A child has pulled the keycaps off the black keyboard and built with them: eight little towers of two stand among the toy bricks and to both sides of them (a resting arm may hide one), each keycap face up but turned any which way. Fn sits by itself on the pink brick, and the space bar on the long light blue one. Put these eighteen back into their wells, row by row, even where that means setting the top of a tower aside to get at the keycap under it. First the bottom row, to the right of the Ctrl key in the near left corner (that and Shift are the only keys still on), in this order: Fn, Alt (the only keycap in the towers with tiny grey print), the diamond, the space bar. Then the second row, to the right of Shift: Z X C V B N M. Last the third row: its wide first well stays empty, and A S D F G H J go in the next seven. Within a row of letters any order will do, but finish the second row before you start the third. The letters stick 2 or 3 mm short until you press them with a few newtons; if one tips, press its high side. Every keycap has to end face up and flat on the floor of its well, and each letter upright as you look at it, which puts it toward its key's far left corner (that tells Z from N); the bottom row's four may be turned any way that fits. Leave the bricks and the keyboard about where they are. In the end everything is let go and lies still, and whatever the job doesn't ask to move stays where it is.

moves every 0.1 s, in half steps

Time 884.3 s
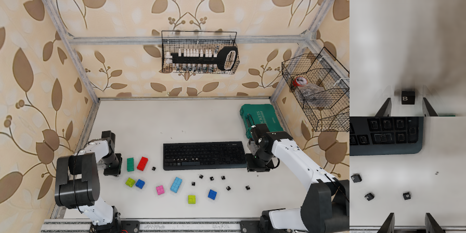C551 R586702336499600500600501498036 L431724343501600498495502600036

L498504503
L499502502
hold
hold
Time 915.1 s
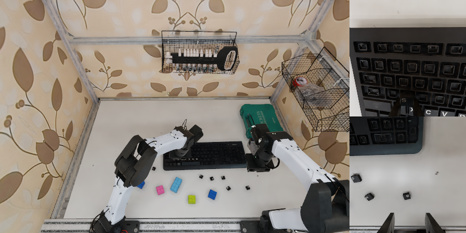C551 R586702336499600500600501498036 L503721363483596521599516505014

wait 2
L503502500
L504506498
L504506498495500497500
L502508497490500493500
L501508498486500488500
L500506500483502483500
L503506500479504478500
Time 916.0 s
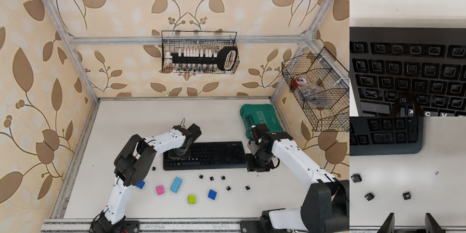C551 R586702336499600500600501498036 L503722363486597518599513506014

L503504500477506477500
L502504497479506478500
L502504497479506481500
L502504497485506487500
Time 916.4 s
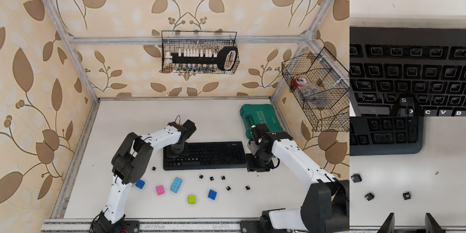C551 R586702336499600500600501498036 L502722363497600508600503505014

L502502497491506491500
L504502498495506497500
L500502500497504498500
hold
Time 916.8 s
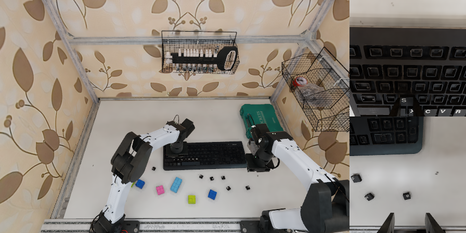C551 R586702336499600500600501498036 L502722363499600506600501505014

L500498500498502499514
L501496498500500500512
L500496500502500501508
L498494503
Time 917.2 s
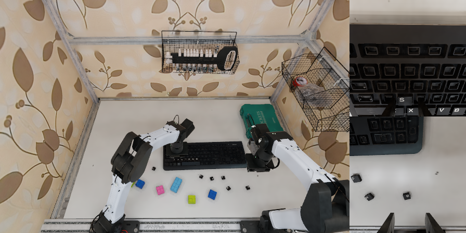C551 R586702336499600500600501498036 L503722363500600504600499504026

L497480500
L497466500
L497466500
L499468502
L503470507
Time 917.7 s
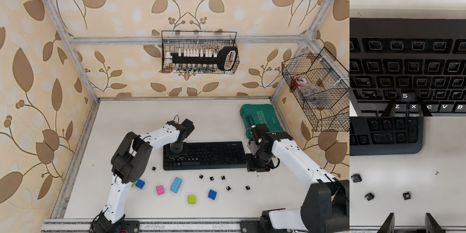C551 R586702336499600500600501498036 L502722362499600503600501504026

L503470510506500499500
L503470510506500499500
L505472511507500497500
L503476510507500497500
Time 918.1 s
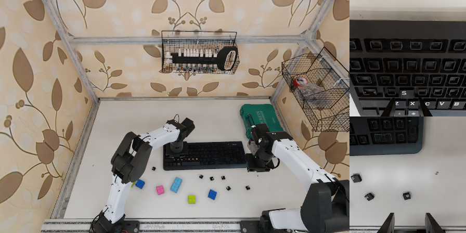C551 R586702336499600500600501498036 L502720362499600503600501504026

L501480506506500499500
L501480506506500499500
L501482506506500499500
L500486507
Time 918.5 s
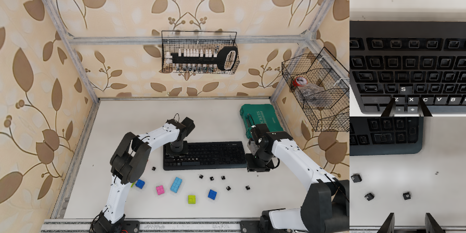C551 R586702336499600500600501498036 L503718362500600504600500504026

L499494504
hold
hold
hold
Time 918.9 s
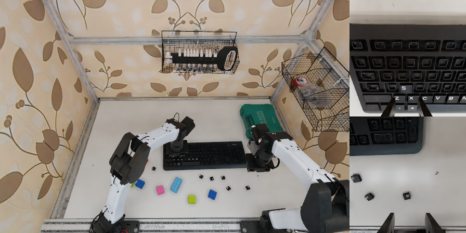C551 R586702336499600500600501498036 L503718363499600505600500504026

hold
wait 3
R477498501500496500500 L489482495500500500510
R456496503500492500500 L476460488497500500510
R435500505500490500500 L453448476497502500506
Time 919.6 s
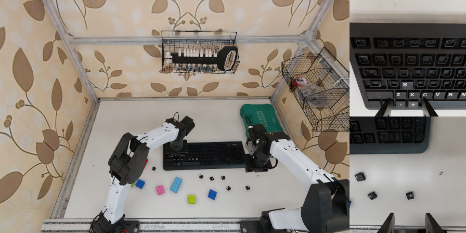C551 R584702336499600500600501501036 L502716362499600505600500504035

R425506508500492500500 L431446466
R425512508500496500500 L417458458493502503500
R427522509500498500500 L409476455490502503500
R428526515503498502500 L412488452489504505500
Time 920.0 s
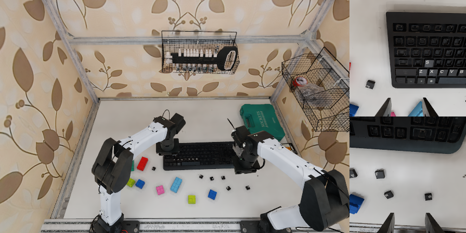C551 R571705335501600498600500509036 L491706357500600507600500505036

R428530518504498501500 L414494449489506502500
R437538519506498502500 L415492450489508502500
R444544517506496502500 L417492451490508500500
R451548517505496503500 L420496450491508499500
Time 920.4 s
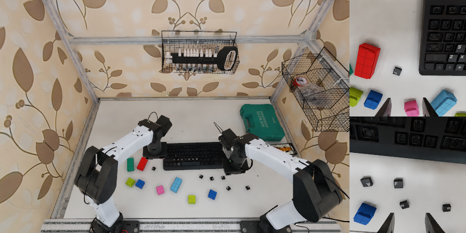C551 R562710336500600499599500513036 L477703351499600505600501504036

R466550510 L419500448490508500500
R478548507502496501500 L419502448488508499500
R487544505 L421504449488508499500
R488530504 L427506451490508497500
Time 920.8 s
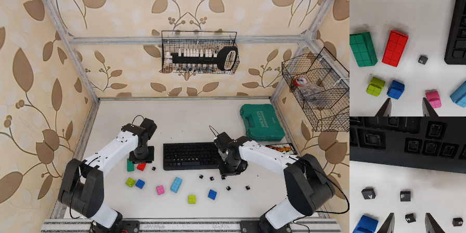C551 R559716337500600499599500514036 L464702345498600504600502504036

R490520503 L439508454490508497500
R493512500 L452508461490510497500
R494512498 L461510465490508497500
R496512495 L470512469490508497500
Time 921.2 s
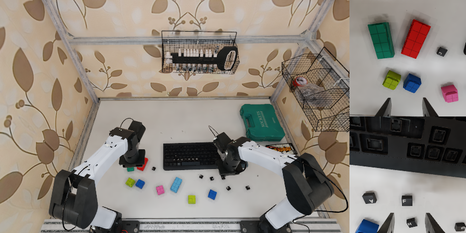C551 R559717338499600501599501515036 L456701341497600503600503502036

R496512495 L476514471490506497500
R496510495 L481514474491506496500
R498506496 L483514476491506496500
L483514476491504496500
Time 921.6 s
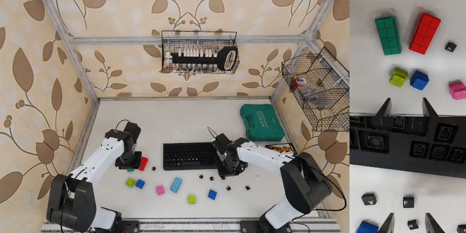C551 R558718337500600500599500515036 L452701339497600502600503501036

L485514477491504496500
L485514477491504496500
L491512479491504496500
L496512482491504496500
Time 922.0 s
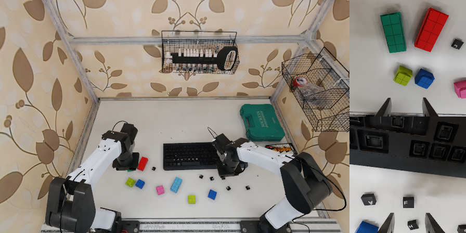C551 R558718337500600500599500515036 L450701338497600502600503500036

L500512483492502494500
L499512484493502495500
L500512486493502495500
L502510487493502495500
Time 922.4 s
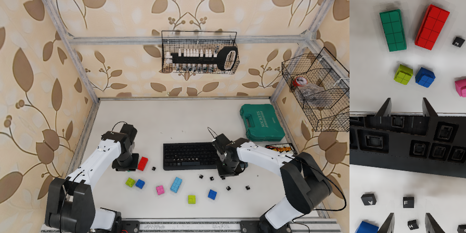C551 R558718337500600500599500515036 L450702337497600501600503499036

L503508490493500495500
L502506494
L501506496
L501504496
